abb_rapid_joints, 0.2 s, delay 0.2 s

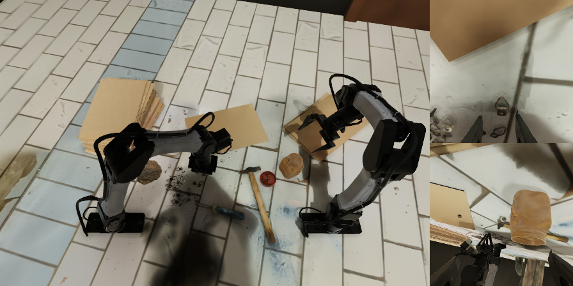R joints -6 100 77 -80 -34 49, 276 -314 142, -13 58 -80, -87 -45 -19, 91. L joints -57 117 80 -55 0 -49, 197 76 24, -1 3 -100, -15 -99 -3, 33. Camera -199 27 932, 50 0 -86, 0 -100 0
T_ROB_R: MoveAbsJ [-6.2,100.3,76.6,-79.9,-34.0,49.2], vmax, fine, tool0;
T_ROB_R: g_MoveTo 91.3;
T_ROB_L: MoveAbsJ [-57.0,117.4,79.9,-54.9,0.3,-48.6], vmax, fine, tool0;
T_ROB_L: g_MoveTo 32.9;

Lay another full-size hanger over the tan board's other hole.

T_ROB_R: g_MoveTo 91.6;
T_ROB_L: MoveAbsJ [-56.9,118.3,74.5,-48.4,0.3,-49.3], vmax, fine, tool0;
T_ROB_L: g_MoveTo 34.0;
